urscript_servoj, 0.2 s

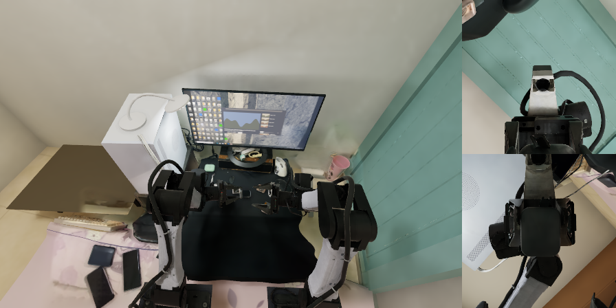R joints -3 114 47 9 -77 79, 345 -53 198, 17 97 -18, -74 0 -67, 65. L joints -4 129 51 42 73 -101, 382 11 156, 17 -97 -18, 73 0 68, 36. Camera -41 24 930, 63 3 -78, 3 -100 -1
servoj([-0.0536, 1.9932, 0.8146, 0.1558, -1.3472, 1.3837]) # right
rq_move(73) # right
servoj([-0.0670, 2.2561, 0.8822, 0.7281, 1.2714, -1.7564]) # left
rq_move(156) # left

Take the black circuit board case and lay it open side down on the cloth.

servoj([-0.0536, 1.9931, 0.8145, 0.1580, -1.3473, 1.3837]) # right
rq_move(71) # right
servoj([-0.0670, 2.2494, 0.8818, 0.7273, 1.2681, -1.7538]) # left
rq_move(169) # left
